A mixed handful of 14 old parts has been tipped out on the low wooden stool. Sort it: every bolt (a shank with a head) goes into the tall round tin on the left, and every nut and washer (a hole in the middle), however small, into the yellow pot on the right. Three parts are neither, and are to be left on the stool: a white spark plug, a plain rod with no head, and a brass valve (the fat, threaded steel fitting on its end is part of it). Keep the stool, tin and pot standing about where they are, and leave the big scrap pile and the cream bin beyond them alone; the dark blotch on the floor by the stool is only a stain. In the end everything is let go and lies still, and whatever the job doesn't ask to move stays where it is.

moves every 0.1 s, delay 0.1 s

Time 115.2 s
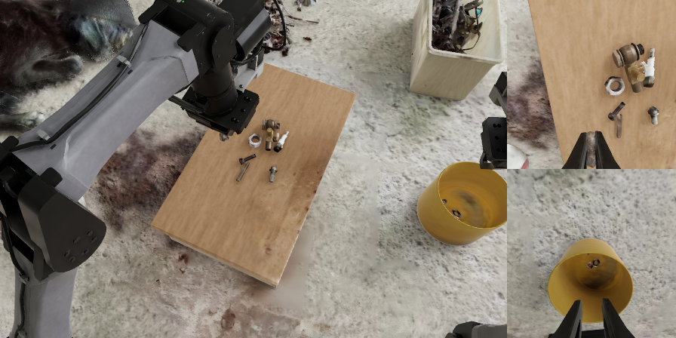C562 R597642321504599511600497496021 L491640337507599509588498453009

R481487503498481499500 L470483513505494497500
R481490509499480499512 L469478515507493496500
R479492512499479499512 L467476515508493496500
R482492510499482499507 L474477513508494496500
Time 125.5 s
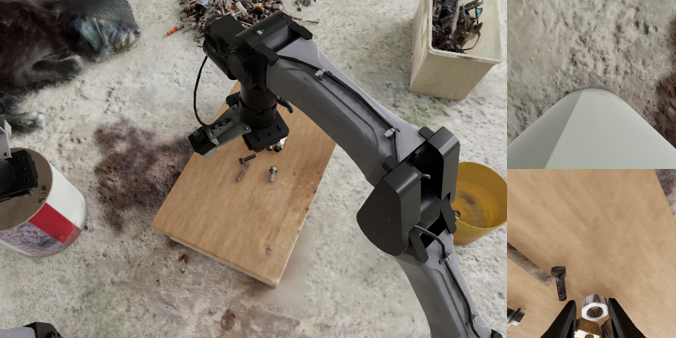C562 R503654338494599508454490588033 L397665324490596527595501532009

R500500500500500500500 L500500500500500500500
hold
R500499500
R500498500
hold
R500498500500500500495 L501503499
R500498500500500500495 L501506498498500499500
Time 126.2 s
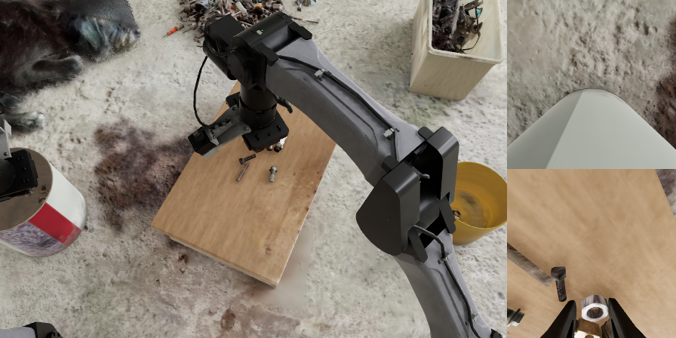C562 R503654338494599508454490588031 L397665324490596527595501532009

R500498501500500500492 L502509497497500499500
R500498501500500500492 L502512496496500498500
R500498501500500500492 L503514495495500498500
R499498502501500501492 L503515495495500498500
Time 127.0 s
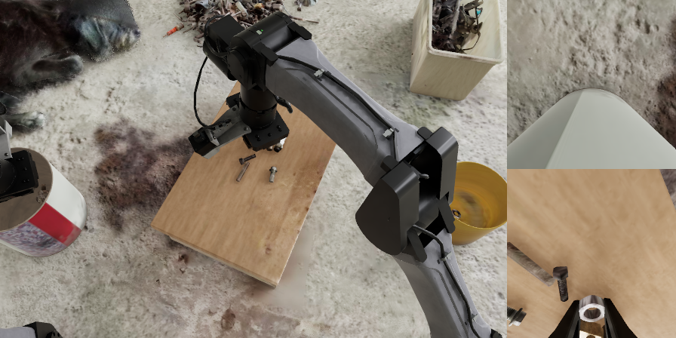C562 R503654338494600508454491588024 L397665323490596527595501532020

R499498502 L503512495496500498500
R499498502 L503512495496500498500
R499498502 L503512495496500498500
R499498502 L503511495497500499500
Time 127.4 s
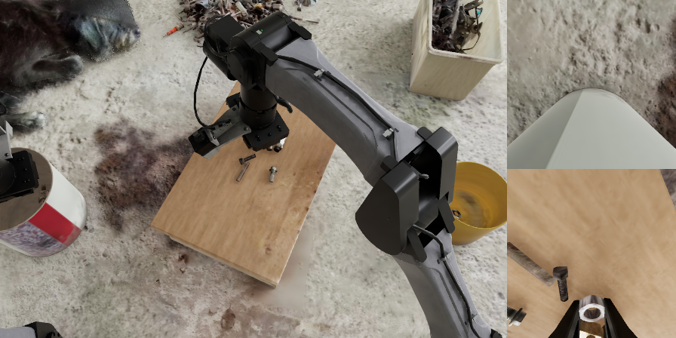C562 R503654338495600507454491588024 L397666323491596526595501532020

R499498502 L503509496
R499498502 L502504498
R499498502
R499498502
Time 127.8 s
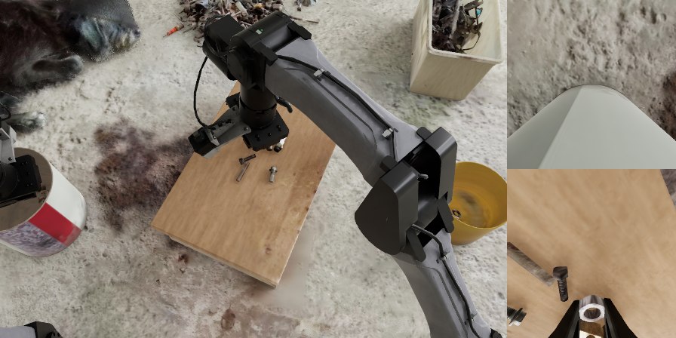C562 R503654338495600507454491588024 L397668322491597524595501532020

R500498501
R500498501
R500498501
R500498501
R500498501
R500498501
R500498501
R500498501
hold
R500498501
R500498501
R500498501
R500498501
R500498501
R500498501
hold
R500498501
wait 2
R500493501501502502500 L499494501500499499500
R500486501503503503500 L499488502
R500472501505505505500 L499473503500498499500
R501457500508507508500 L500458504
R511445502509513510500 L500445503500497499500
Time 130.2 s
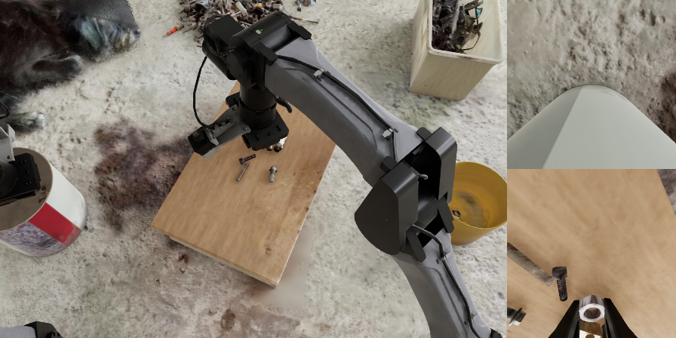C562 R503653338494599508455490589024 L397666323491597524594500533020

R520437504510518511500 L502441497500497499500
R533451507507523509500 L504441491499495498500
R543471511502526506500 L505442487498494497500
R538487510499522504500 L505453487498495497500
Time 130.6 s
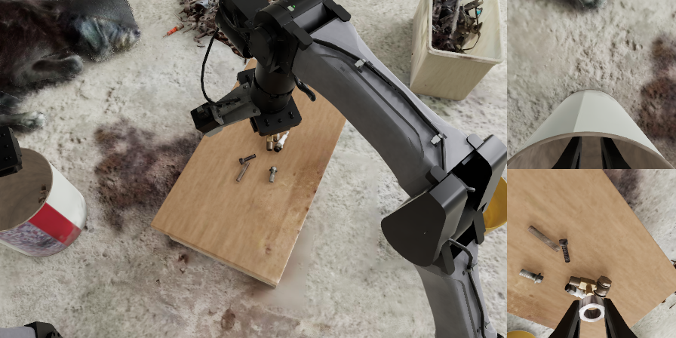C562 R510638338488598517471480594024 L396649326491596525593499537020

R537492511499522503500 L511458492498496497500
R538490508500523504500 L518460497498498497500
R530485506501519504500 L516467498499499497500
R534481506503520505500 L524477507499503497505
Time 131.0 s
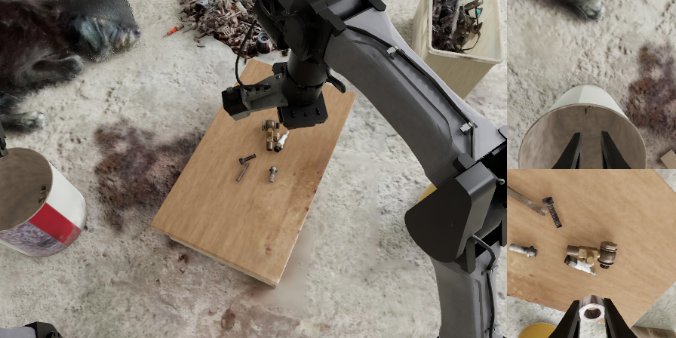C562 R521640341492599515490485598024 L398636328491596528592497540020

R536482506502522504500 L531489510497505497505
R532485503502519504500 L529492511497506497500
R535485504502521504500 L532489514499506498500
R537487501501522503500 L532486516500506498500
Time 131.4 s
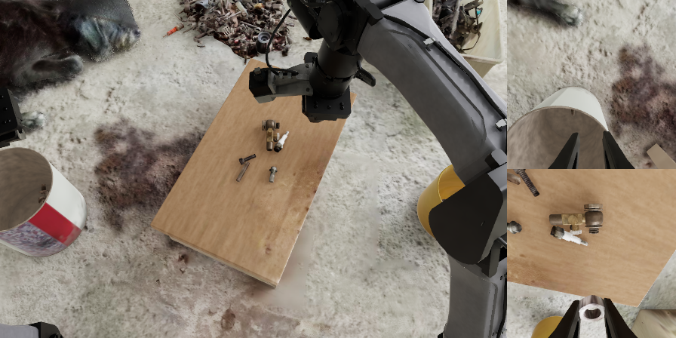C562 R530638342493599515507485599024 L406636333495596526594496535024

R531487501501519503500 L530487513500506498500
R534487500502521503500 L532488513500506498500
R537488498501522503500 L534489512500506498500
R532488497502519503500 L531489511500506498500
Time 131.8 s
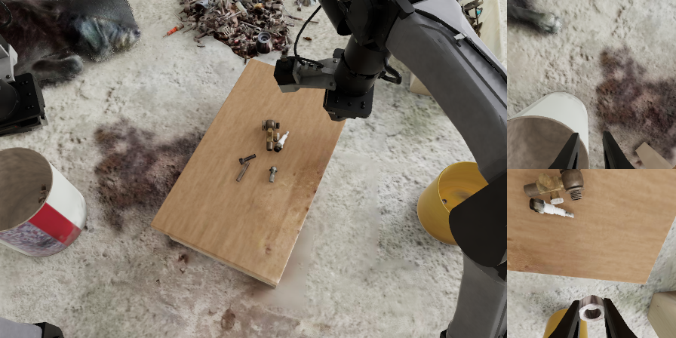C562 R540638342496599514525488596024 L416634339498596527596494528024

R534487498502521504500 L534489510500507498500
R535488496502522503500 L536489509500507498500
R529489496502519503500 L531489507500506498500
R531489495502521503500 L535490507499506498500
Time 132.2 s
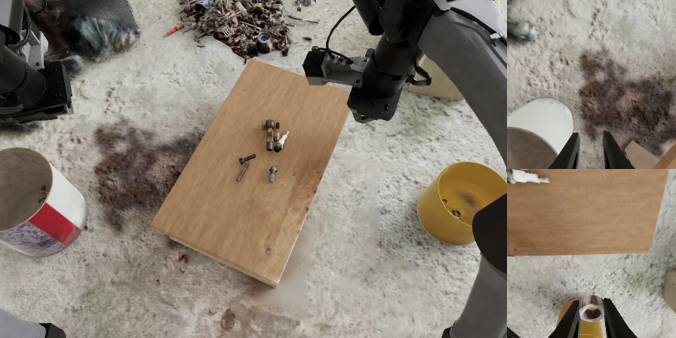C562 R550637341498599513542489590024 L427633344501596528598493520024

R533490493502522503500 L537491506499506498500
R529491494502519503500 L533491505499505498500
R531490493503521503500 L536492502499506498500
R531491491503522503500 L537491502499506498500
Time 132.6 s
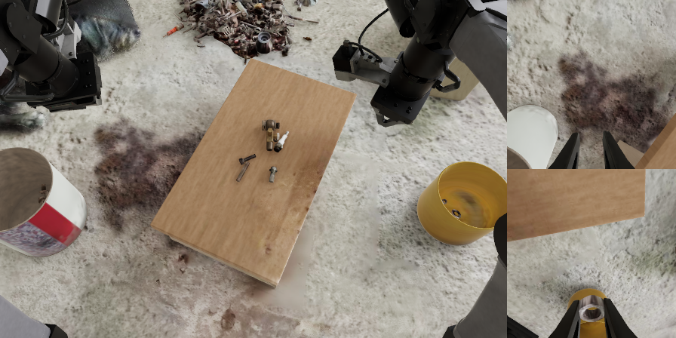C562 R559637340499599512557491581024 L437633347504596528599492514024

R527491491503519502500 L532491501499505498500
R529491491503521502500 L536492500499506498500
R530492490503522502500 L538493499499506498500
R526493490502519502500 L533493498499506498500
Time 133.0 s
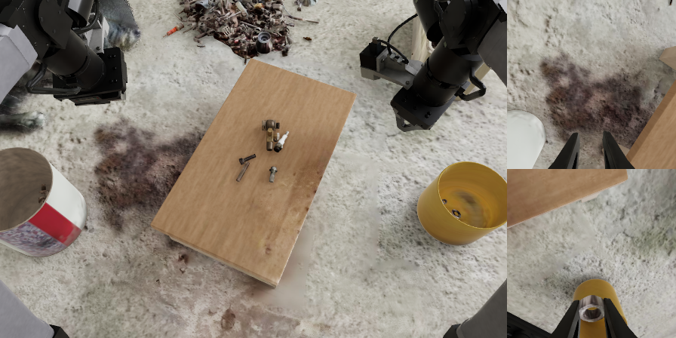C562 R567638336500599511571492570024 L448632349507596528599490508024

R528493488502521503500 L537493496499506498500
R528493486502522503500 L538493495499506498500
R524494487502519502500 L533492496499505499500
R525493486503521502500 L536494494499506499500
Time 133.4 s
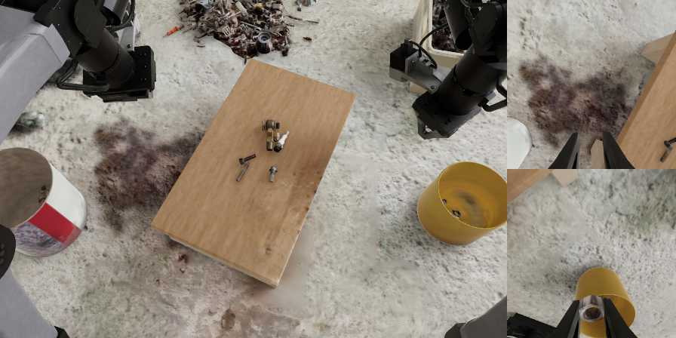C562 R575638333501599510582493557024 L458632350510596527599489502024

R525495484502522502500 L537495492498506499500
R523495486502519502500 L531495492498505499500
R524495485502521502500 L534495490499506499500
R523496482502522502500 L536495488499506499500
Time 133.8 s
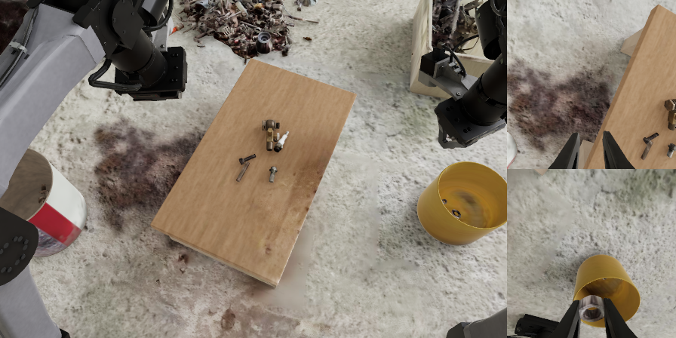C562 R583638329502600509591495540024 L471632350513595527599488495024

R520496483502519501500 L531494489499505499500
R521496482503521501500 L535494488499505499500
R521497481502522501500 L535495486498505499500
R519497483502519501500 L529496488498505499500
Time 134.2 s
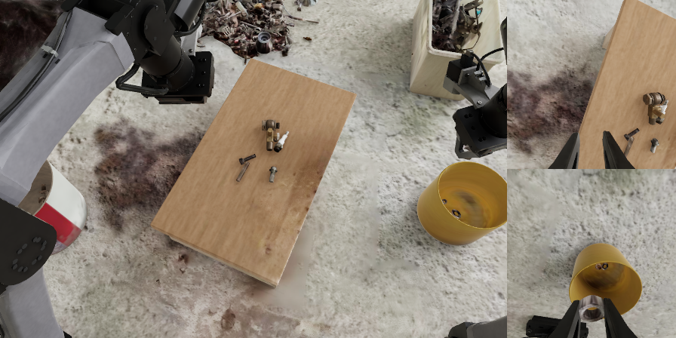C562 R589640323503600508597496523024 L483632348516595526598486489024

R519498483502521501500 L532497485498506499500
R519499481502522501500 L534498482498506499500
R516499483502519501500 L529496484498505499500
R512511488503519501500 L530500484497505500500
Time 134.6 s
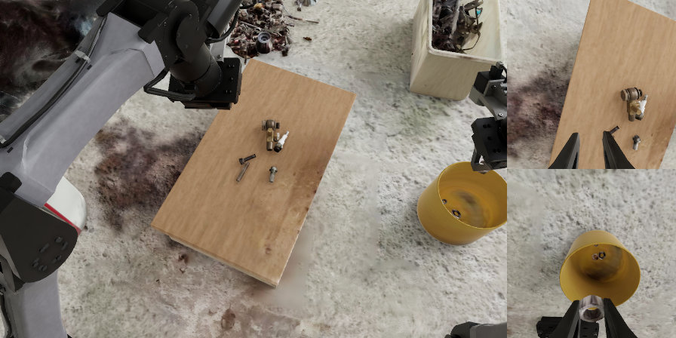C562 R594641317503600506600497505024 L494633344519595524597485482024

R508524494503519501500 L528504486496503500500
R507530496503519501500 L526507487496503501500
R507527502504518501500 L521511488495502502500
R507520506506515500500 L515511491495500503500
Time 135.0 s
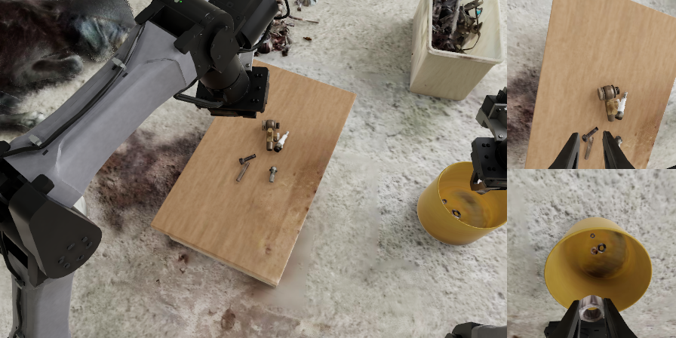C562 R595651314502600502600498491024 L502636342519596521597485479024

R506515507507513499500 L509509495496499502500
R505513506506511500500 L506507495496499502500
R505509506506510500500 L505505494497500502500
R505506506505509500500 L506503494497500502500
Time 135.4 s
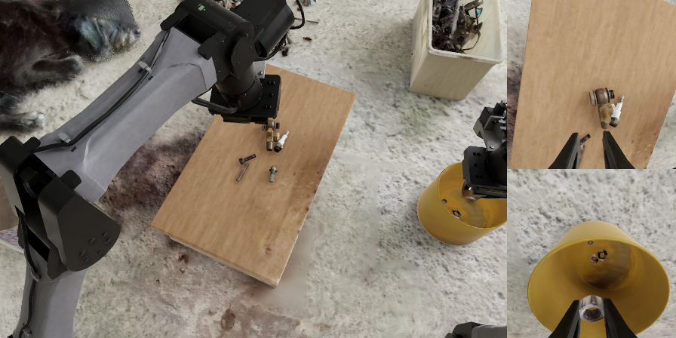C562 R595658314503600504599498483024 L505640343518596519597485481024

R504502505505508500500 L505501494498501502500
R504502503504507500500 L504500494498501502500
R503504502503507500500 L502501493497501502500
R503505501503507500500 L503502493497501502500
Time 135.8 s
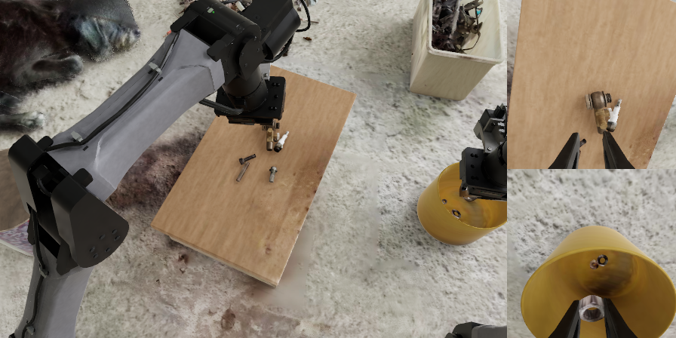C562 R596660315503600505598498479024 L507641343518597518597486482024

R503505501503507500500 L503503493497501502500
R503503502503506500500 L503501492498501502500
R504499502503505500500 L502499493
R504497502503504500500 L501497493
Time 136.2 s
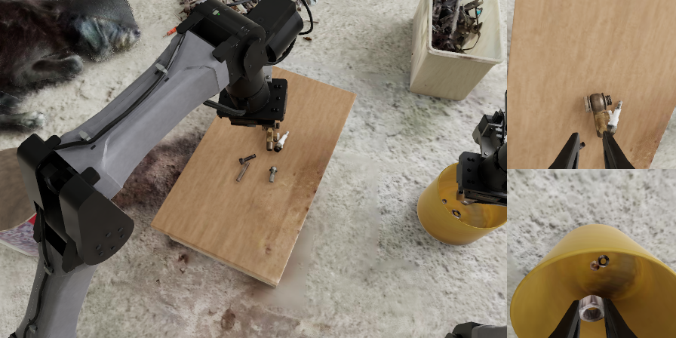C562 R595662315503600506597498477024 L507643343517597517597486482024

R503497501502504500500 L501497494
R503497501502504500500 L500497494
R503497500502504500500 L500497494
R503497500502504500500 L500497494
R503497500502504500500 L500497494
R503497500502503500500 L500497494
R503497500502503500500 L500497494
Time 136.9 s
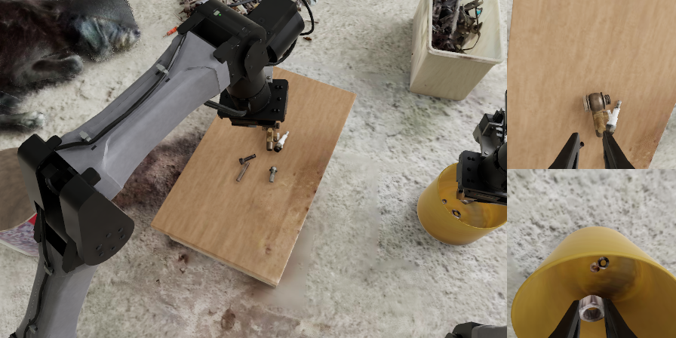C562 R596662315503600506597499476024 L507643343517597517597486482024

R503497500502503500500 L500497494
R503497500501503500500 L500497494
R503497500501503500500 L501497494
R503497500501503500500 L501497495
R503497500502503500500 L500497495
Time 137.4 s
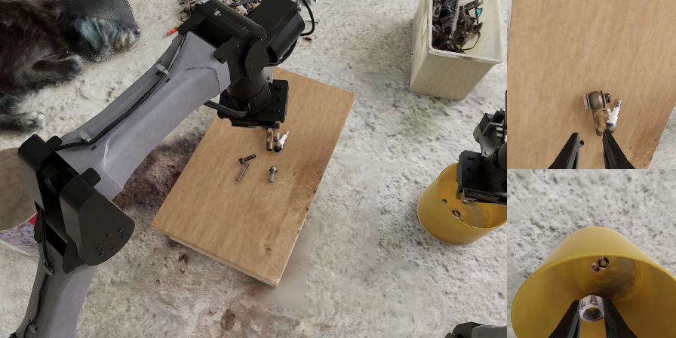C562 R596662315503600506597499476024 L507643342517597517597486482024

R503497500502503500500 L500497496
R502497500 L500498496
R501497500 L500498496
R501497500 L500498496
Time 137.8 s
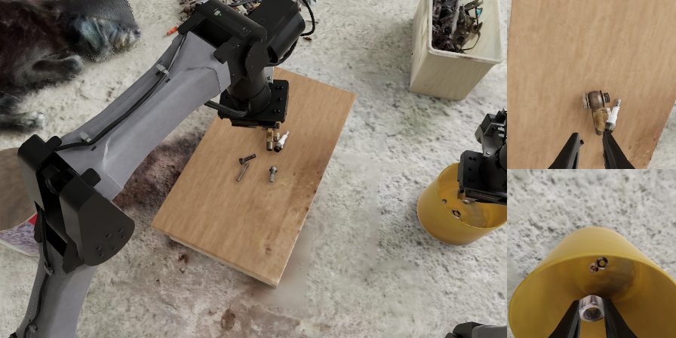C562 R596662315503600506597499474024 L507643342517597517597486482024

R501498500 L500498496
L500498496
L500498496
L500499497
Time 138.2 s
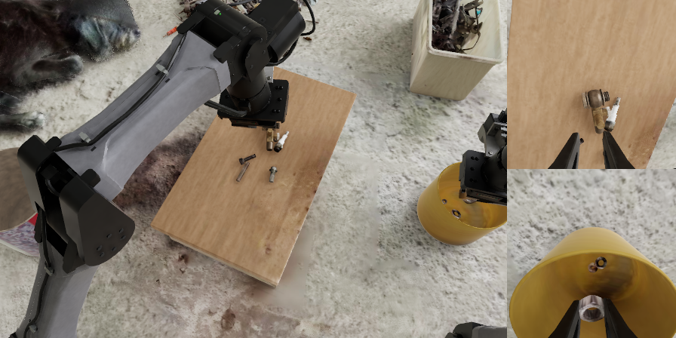C562 R596661315503600507596499473024 L507642342517597516597486482024

hold
hold
hold
hold
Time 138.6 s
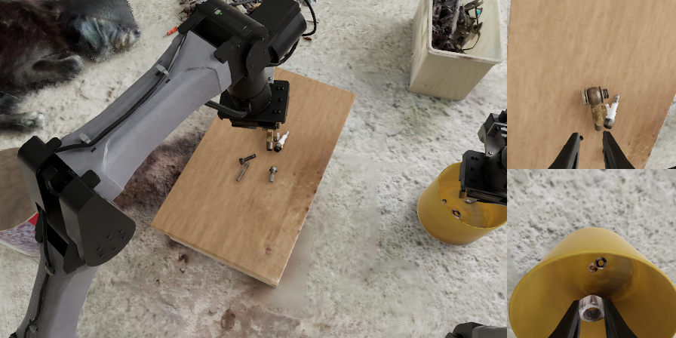C562 R597661315503600507596499473024 L507642341516597516597487481024

R500503500 L503501500
R500506500 L505502500499499500500
R500506500 L506502500
R500507501 L506502499
R500508502 L505502498
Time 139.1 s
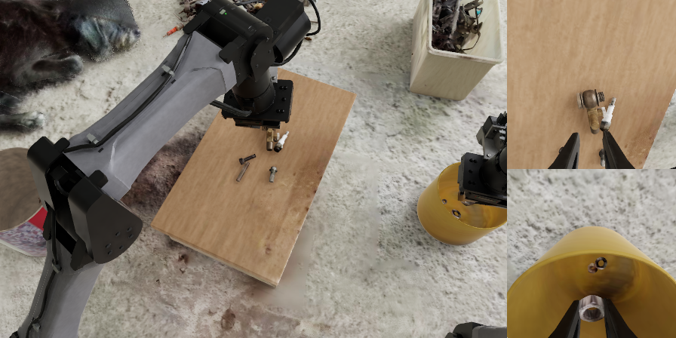C562 R596663315503600507596499473024 L509643342516597516597486482024

R500508502 L504502498
R500509502 L502504498
R500509502 L500507499498499501500
R500510501 L500508500
